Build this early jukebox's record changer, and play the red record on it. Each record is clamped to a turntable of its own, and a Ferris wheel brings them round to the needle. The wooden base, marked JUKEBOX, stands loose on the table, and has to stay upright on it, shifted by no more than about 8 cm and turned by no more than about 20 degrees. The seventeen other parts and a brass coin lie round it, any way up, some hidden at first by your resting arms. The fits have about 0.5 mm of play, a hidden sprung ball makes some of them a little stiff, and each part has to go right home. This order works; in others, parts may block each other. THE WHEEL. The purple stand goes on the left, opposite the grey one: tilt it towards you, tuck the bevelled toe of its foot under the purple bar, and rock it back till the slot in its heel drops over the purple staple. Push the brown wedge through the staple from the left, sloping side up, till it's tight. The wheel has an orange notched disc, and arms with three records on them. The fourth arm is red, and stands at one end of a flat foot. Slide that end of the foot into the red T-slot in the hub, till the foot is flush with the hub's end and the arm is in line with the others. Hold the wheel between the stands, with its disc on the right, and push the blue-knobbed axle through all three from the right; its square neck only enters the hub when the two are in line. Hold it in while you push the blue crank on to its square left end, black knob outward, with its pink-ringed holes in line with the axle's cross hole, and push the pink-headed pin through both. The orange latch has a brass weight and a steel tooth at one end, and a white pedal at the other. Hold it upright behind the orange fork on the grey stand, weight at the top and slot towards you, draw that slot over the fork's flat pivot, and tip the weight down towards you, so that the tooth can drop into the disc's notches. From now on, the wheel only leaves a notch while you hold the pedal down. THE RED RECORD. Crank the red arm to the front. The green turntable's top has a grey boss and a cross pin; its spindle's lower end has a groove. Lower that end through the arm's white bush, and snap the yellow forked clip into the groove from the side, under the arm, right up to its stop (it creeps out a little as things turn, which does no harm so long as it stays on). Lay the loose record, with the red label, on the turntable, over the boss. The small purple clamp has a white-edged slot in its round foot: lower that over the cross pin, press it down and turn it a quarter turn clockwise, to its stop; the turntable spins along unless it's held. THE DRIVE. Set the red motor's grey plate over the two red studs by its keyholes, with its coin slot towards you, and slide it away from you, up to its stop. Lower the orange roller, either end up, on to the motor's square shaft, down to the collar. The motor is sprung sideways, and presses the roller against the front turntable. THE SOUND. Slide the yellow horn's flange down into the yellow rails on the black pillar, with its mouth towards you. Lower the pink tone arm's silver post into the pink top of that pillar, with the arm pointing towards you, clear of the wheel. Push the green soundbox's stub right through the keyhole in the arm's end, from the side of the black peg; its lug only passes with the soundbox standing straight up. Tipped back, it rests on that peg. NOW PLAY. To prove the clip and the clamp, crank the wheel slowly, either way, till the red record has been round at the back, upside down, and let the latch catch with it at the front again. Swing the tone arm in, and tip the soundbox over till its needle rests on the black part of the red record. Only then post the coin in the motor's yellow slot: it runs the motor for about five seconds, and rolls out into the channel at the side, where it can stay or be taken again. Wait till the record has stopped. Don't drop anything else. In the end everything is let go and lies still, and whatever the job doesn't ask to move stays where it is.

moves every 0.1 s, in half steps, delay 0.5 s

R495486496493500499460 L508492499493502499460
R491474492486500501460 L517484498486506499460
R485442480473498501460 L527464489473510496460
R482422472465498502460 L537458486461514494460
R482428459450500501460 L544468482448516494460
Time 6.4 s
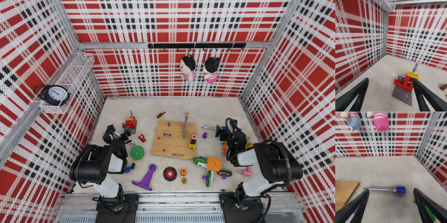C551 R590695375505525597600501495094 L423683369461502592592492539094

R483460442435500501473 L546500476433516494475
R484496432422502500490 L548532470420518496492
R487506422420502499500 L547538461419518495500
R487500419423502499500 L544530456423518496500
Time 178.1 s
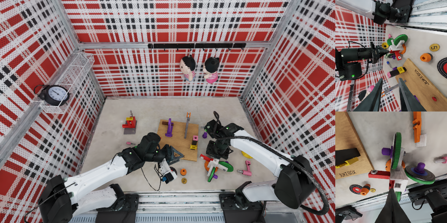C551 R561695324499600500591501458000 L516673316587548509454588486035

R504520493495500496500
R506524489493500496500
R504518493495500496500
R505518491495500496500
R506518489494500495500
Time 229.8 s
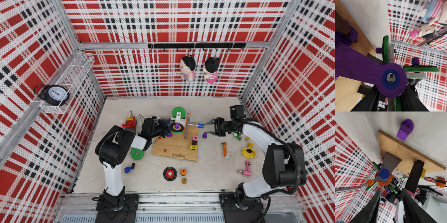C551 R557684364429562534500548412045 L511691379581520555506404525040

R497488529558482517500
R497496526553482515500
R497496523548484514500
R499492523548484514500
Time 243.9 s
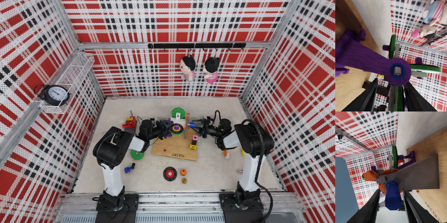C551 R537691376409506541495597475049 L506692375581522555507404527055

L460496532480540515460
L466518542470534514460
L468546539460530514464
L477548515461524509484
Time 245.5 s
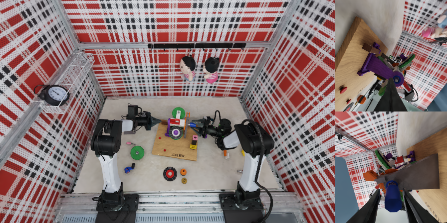C551 R537691376409506541495597475049 L490696387592530525519411541000

L520504485493506489500
L516502487493506489500
L512498489494504492500
L509496489494504495500
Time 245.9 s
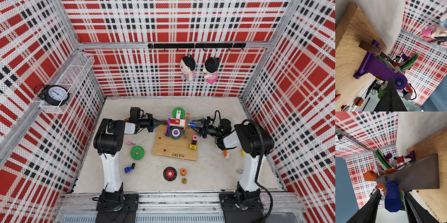C551 R537691376409506541495597475049 L494698386594525524513410542000

L507496488494504495500
L507496488495504496500
L507498488494504498500
L506498489494504498500
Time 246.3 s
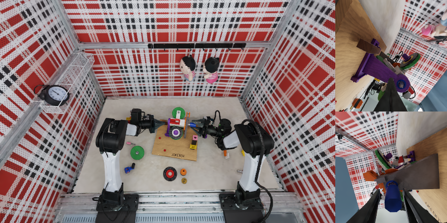C551 R537691376409506541495597475049 L495700386595522524510410542000

L504498493
L501498496
hold
hold
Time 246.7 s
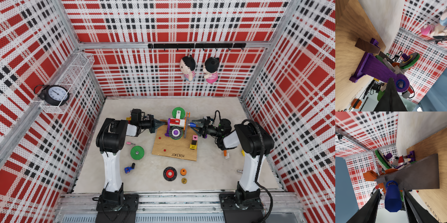C551 R537691376409506541495597475049 L496699386595521524509410543000

hold
L506500499
L511500499
L517500498
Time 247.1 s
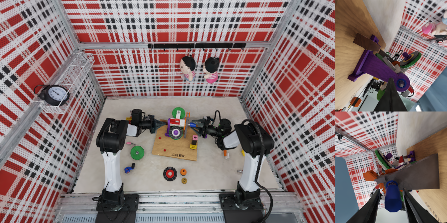C551 R537691376409506541495597475049 L496699385595521522509411544000

L518500500
L512500502
L511500506
L511498509504494501500
L508498509506494502500
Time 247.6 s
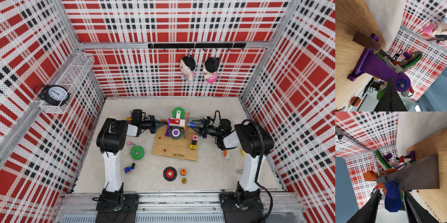C551 R537691376409506541495597475049 L497699384596521521509411545000

L505498509506494502500
L504498508506496502500
L504498508504496501500
L504498508504496501500
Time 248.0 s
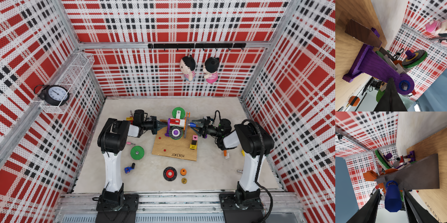C551 R537691376409506541495597475049 L500699383596521519510412546000

L504498508504496501500
L502498507506498499500
L503498505
L502498504
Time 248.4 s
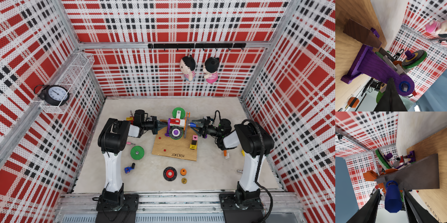C551 R537691376409506541495597475049 L500699383596521520510412546000

hold
hold
hold
hold
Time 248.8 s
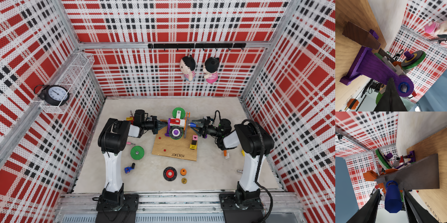C551 R537691376409506541495597475049 L501699384595521521509411545000

hold
hold
R516498493 L505500494497504500500
R531498487 L510500488498506499500
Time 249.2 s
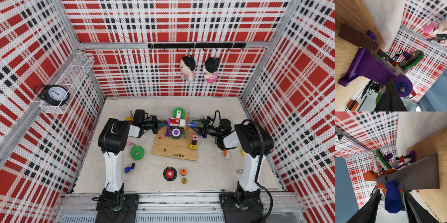C551 R537691376409506541495597475049 L501699384595520522509411544000

R544496484496496499500 L513498485498508499500
R550486490497494500500 L515498481498508499500
R545478490497492500500 L518498481498510499500
R531476487500490500500 L519498480498510499500
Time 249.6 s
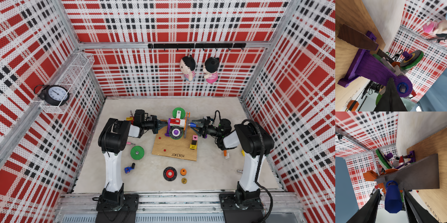C551 R537691376409506541495597475049 L501699384595520522509410544000

R522476492492486501500 L522496477497512497500
R518478497486484501500 L524496473497514497500
R519476505480484502500 L527496470497516497500
R515472507487486500500 L527496470497516497500
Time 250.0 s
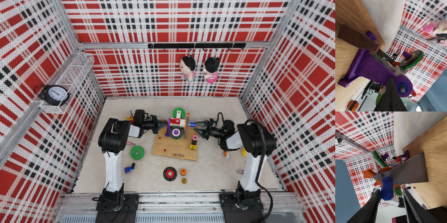C551 R543693374409508540495595469049 L501699384595520522509410544000

R506478505489496504500 L527496470497516497500
R499486504489506507500 L527496470497516497500
R496488505491510508500 L527496470497516497500
R499490507495510506500 L527496470497516497500
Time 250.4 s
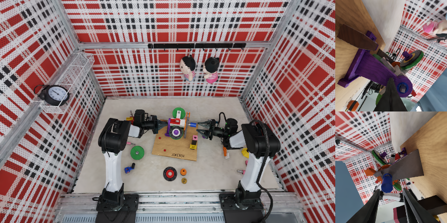C551 R547693373407510535496592462049 L501699384595520522509410544000

R499490507497508503500 L527496470497516497500
R501492508 L527496470497516497500
R503496505 L526496472497516497500
R503496505 L526496472497516497500
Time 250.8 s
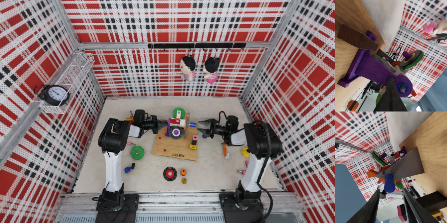C551 R548692374406511532495589455049 L501699384595520522509410544000

R502496504 L527496470497516497500
R502496504 L527496470497516497500
R500496503 L527496470497516497500
R502496501 L526496472497516497500
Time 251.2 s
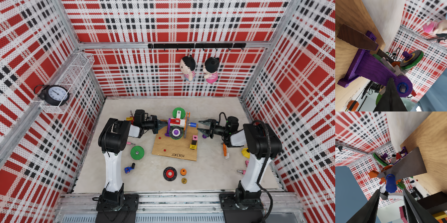C551 R547691374407510535492588454049 L501699384595520522509410544000

L526496472497516497500
L527496470497516497500
L527496470497516497500
L527496470497516497500
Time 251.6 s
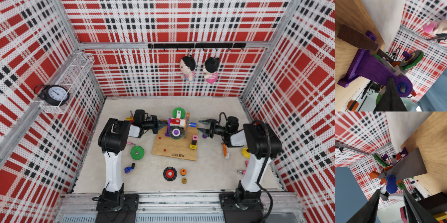C551 R548691375407510536492588454049 L501699384595520522509410544000

L527496470497516497500
L527496470497516497500
L527496470497516497500
L527496470497516497500
L526496472497516497500
L527496470497516497500
L527496470497516497500
L527496470497516497500
R494498501502500501460 L527496470497516497500
R487498503500500500460 L526496472497516497500
R485498503500500500469 L527496470497516497500
R482500503500500500490 L527496470497516497500
R481500505 L527496470497516497500
R484500507 L526496472497516497500
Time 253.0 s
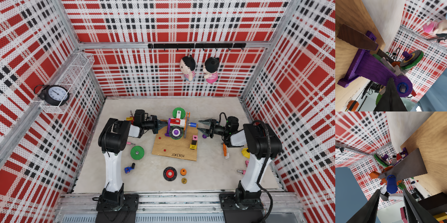C551 R548691375407510536491588454032 L501699384595520522509410544000

R489500507 L526496472497516497500
R491500505 L527496470497516497500
R491500505 L527496470497516497500
R491500505 L527496470497516497500
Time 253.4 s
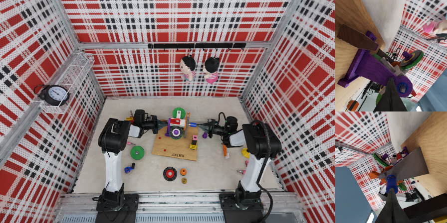C551 R546691374407510536492588454000 L501699384595520522509410544000

R491500505 L527496470497516497500
R491500505 L527496470497516497500
R491500505 L526496472497516497500
R490500502 L527496470497516497500
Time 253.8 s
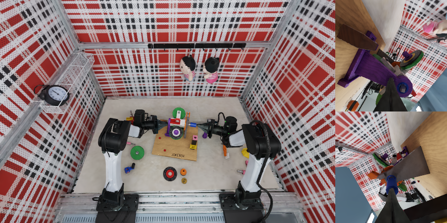C551 R545691374407510536492588454000 L501699384595520522509410544000

R490500502 L527496470497516497500
R490500502 L527496470497516497500
R486500504 L527496470497516497500
R482502503 L527496470497516497500
R473500501503494500500 L527496470497516497500
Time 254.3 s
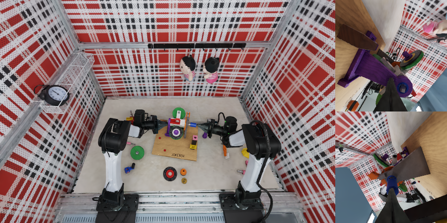C551 R545691375407510537491588453000 L501699384595520522509410544000

R466498498503492500500 L527496470497516497500
R467498496503492500500 L527496470497516497500
R463498495502490501500 L527496470497516497500
R458498491502488501500 L530496470497516497500
R452498489502486501500 L530496470497516497500
R449496486504484501500 L530496470497516497500
R443496484504482501500 L530496470497516497500
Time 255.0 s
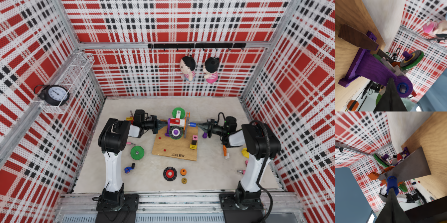C551 R545691375408510537491588454000 L500699384595520522509411544000

R439496483504480501500 L530496470497516497500
R440496482503480503500 L531496469497516497500
R441496480503480503500 L531496469497516497500
R443496479503478503500 L532496467497516497500
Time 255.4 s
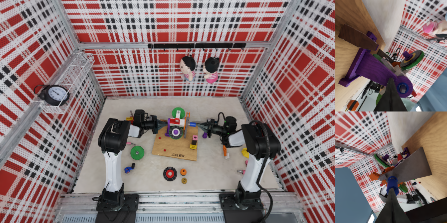C551 R545690375408510538491588454000 L500699384595520522509411544000

R443496479503478503500 L534496466497516497500
R443496479504478501500 L535496467497518497500
R444496477504478501500 L534496466497518497500
R444496477504478501500 L534496466497518497500
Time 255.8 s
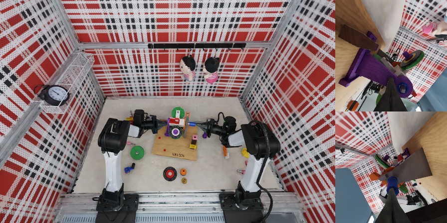C551 R544690376409510539490588454000 L500699385595520523508410544000

R444496477503478503500 L535496467497518497500
R444496477504478501500 L535496467497518497500
R460496485502484501500 L534496466497518497500
R478498492502490501500 L535496467497518497500
R498500493502492501500 L535496467497518497500
R512502492500494500500 L535496467497518497500
R524502493501496498500 L534496466497518497500
R522502492 L534496466497518497500
R519502487508496496500 L531496469497516497500
R517502483514496496500 L528496469497516497500
R508502481519498495540 L528496469497516497500
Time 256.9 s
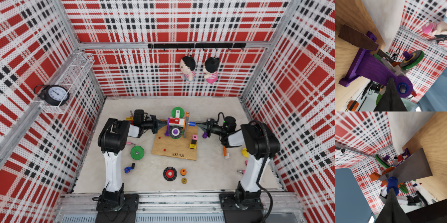C551 R544690376409510540490588454000 L500699385595520523508410544000

R501498483522498495540 L527496470497516497500
R495496488522500495530 L525496469497516497500
R494496492521502494505 L524496471497514497500
R489498491521504494500 L524496471497514497500
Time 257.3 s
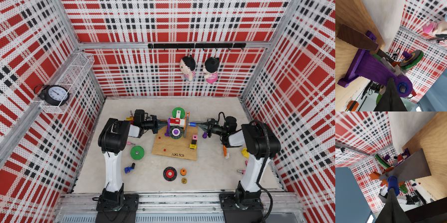C551 R545691376408510539491589456000 L500699384595520523509410544000

R491500492518504494500 L524496471497514497500
R497500497515504494500 L524496471497514497500
R504500501511504496500 L524496471497514497500
R509502502507504498500 L524496471497514497500
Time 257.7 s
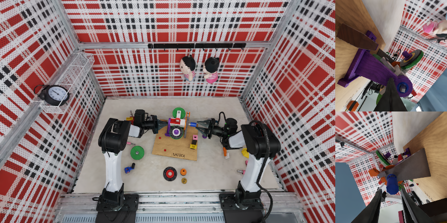C551 R544690374408508539493593464042 L501699384595520522509410544000

R510504500 L524496471497514497500
R510506498 L524496471497514497500
R510508498 L524496471497514497500
R508508499 L524496471497514497500
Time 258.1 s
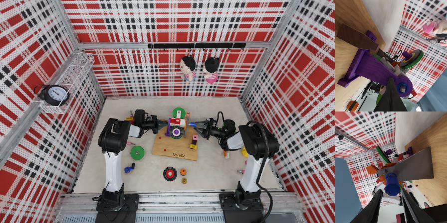C551 R542690372408507539494596471043 L501699384595520522509410544000

R506506499 L524496471497516497500
R503504500 L524496471497514497500
R503504500 L524496471497514497500
R504504501 L524496471497514497500
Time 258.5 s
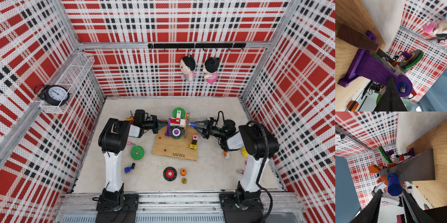C551 R542689373409506540494596474043 L501699384595520522509410544000

R504502501 L524496471497514497500
R503502500 L524496471497514497500
R500504500 L524496471497514497500
L524496471497514497500
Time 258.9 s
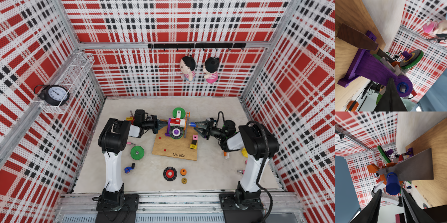C551 R542690372409506540495596474043 L501699384595520522509410544000

L524496471497514497500
R489504507 L524496471497514497500
R481506513 L524496471497514497500
R476506519496500502500 L524496471497514497500
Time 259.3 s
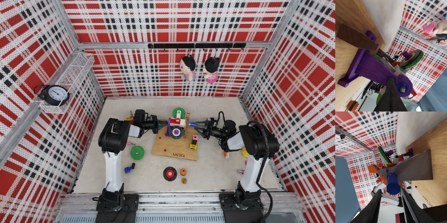C551 R542690372409506541495596474043 L501699384595520522509410544000

R474502522 L524496471497514497500
R479496519 L524496471497514497500
R482496516 L524496471497514497500
R482498516 L524496471497514497500
R479500516 L524496471497514497500
R476500517 L524496471497514497500
R480500515 L524496471497514497500
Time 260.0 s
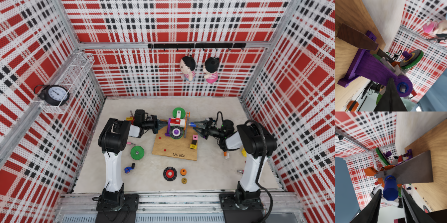C551 R540691374409507541495596473043 L501699384595520522509410544000

R484500513 L524496471497514497500
R490500510 L524496471497514497500
R492500509 L524496471497514497500
R491500508 L524496471497514497500
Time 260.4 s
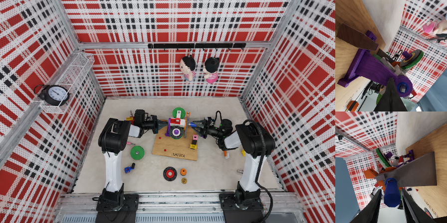C551 R538691375409506541495596474043 L501699384595520522509410544000

R491500508 L524496471497514497500
R492502506 L524496471497514497500
R495502503 L524496471497516497500
L524496471497514497500
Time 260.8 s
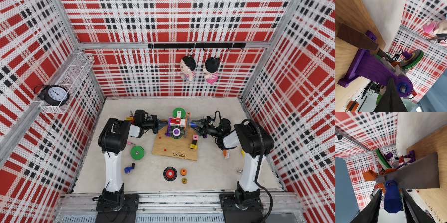C551 R537691376409506541495596474043 L501699384595520522509410544000

L524496471497514497500
R500500500500500500460 L524496471497514497500
R500498500500500500460 L524496471497514497500
R500500500500500500475 L524496471497514497500
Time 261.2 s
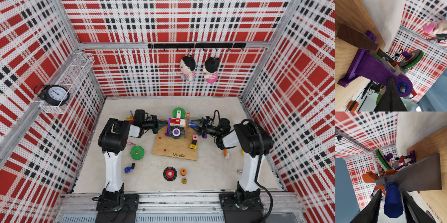C551 R536691377409506541494596473043 L501699384595520522509410544000

R500498500502500501475 L524496471497514497500
R500498500502500501475 L524496471497514497500
L524496471497514497500
L524496471497514497500
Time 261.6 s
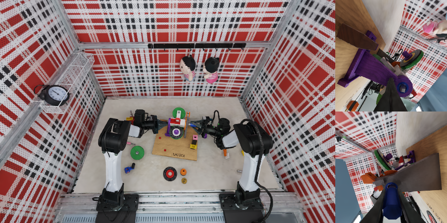C551 R536691377409507541494596472026 L501699384595520522509410544000

L524496471497514497500
L524496471497514497500
L524496471497514497500
L524496471497514497500
L524496471497514497500
L524496471497514497500
R500498500501500498514 L519496477498512499500
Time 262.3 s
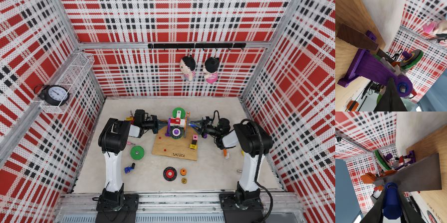C551 R536691377409506541494596472026 L501699384595520522509410544000

R500498500501500498514 L514498483498510499500
R500498500500500500513 L510498488498506499500
L509498489498506499500
L505498494500504500500
L503498497500502500500
L499498502502500501500
hold
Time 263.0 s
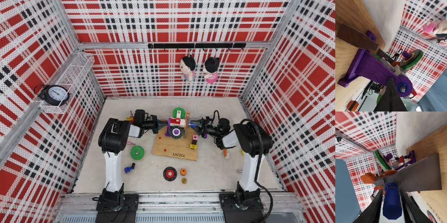C551 R536691377409506541494596472038 L501699384595520522509410544000

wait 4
R506500499502490501500
R510498498502482504500
R514500496502474507500
R518510491498468509500
R519510487500466510500
R515506481500462510500
R509502479501470506500
R507500479500480503500
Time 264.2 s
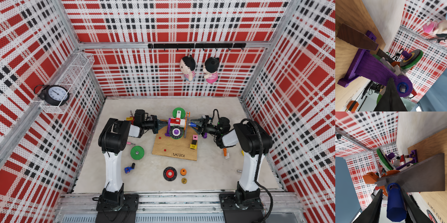C551 R536690378407504536494596473038 L501699384595520522509410544000

R505500481500488503500
R505502488499494502500
R506506492
R507510495
